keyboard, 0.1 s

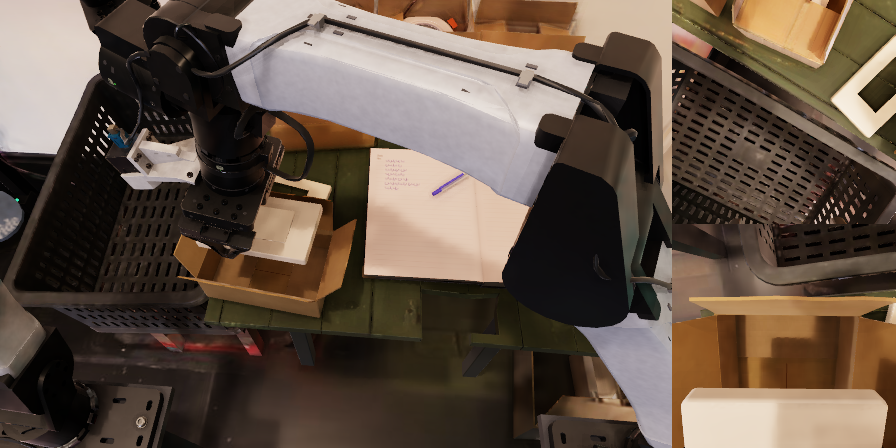R -121 427 269, -17 99 1, 21 2 98, 72. L -214 355 465, 30 94 14, 44 -1 -90, 41. Camera 550, -3 85 52, 100 4 0

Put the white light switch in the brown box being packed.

R> d1 f2 s1 i1 j4 x6 L> x1
